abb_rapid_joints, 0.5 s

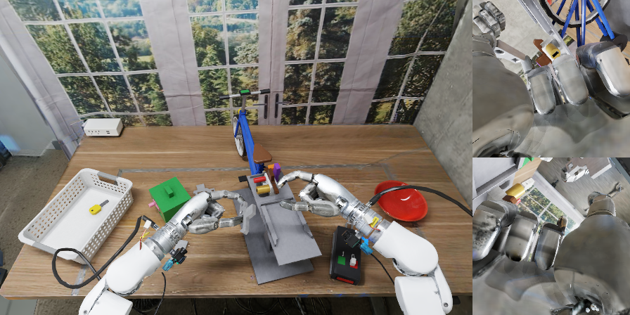R joints -69 -14 7 -122 2 1 46, 456 -50 298, -9 97 -22, -100 -8 2, 40, tips -40 -140 239, -38 -191 240, -11 -149 138, 9 -149 135, 27 -154 126. L joints 78 30 3 -119 -9 -8 -19, 439 48 249, -2 -99 -14, 99 0 -17, 40, tips -55 143 234, -55 193 234, -27 152 133, -6 155 129, 17 164 122. Camera 30 38 850, 70 4 -71, 5 -100 0
T_ROB_R: MoveAbsJ [-68.8,-13.6,7.2,-121.7,1.8,0.8,46.0], vmax, fine, tool0;
T_ROB_R: g_MoveTo 40.3;
T_ROB_R: Set_thumb [-40.3,-140.3,239.1];
T_ROB_R: Set_index [-37.8,-191.3,240.1];
T_ROB_R: Set_middle [-11.0,-148.9,138.4];
T_ROB_R: Set_ring [8.6,-149.5,135.0];
T_ROB_R: Set_little [27.4,-154.2,125.9];
T_ROB_L: MoveAbsJ [78.2,29.8,2.9,-118.8,-9.4,-8.1,-19.0], vmax, fine, tool0;
T_ROB_L: g_MoveTo 39.8;
T_ROB_L: Set_thumb [-55.4,143.0,233.8];
T_ROB_L: Set_index [-55.2,192.8,233.9];
T_ROB_L: Set_middle [-26.6,152.0,133.3];
T_ROB_L: Set_ring [-5.8,155.5,129.0];
T_ROB_L: Set_little [16.8,163.8,122.0];

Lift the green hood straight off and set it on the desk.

T_ROB_R: MoveAbsJ [-31.3,-27.4,-7.0,-90.1,-8.6,12.3,58.2], vmax, fine, tool0;
T_ROB_R: g_MoveTo 42.5;
T_ROB_R: Set_thumb [-40.1,-140.6,239.0];
T_ROB_R: Set_index [-37.7,-191.0,240.1];
T_ROB_L: MoveAbsJ [78.3,44.1,3.3,-118.5,14.3,-2.1,-18.1], vmax, fine, tool0;
T_ROB_L: g_MoveTo 0.0;
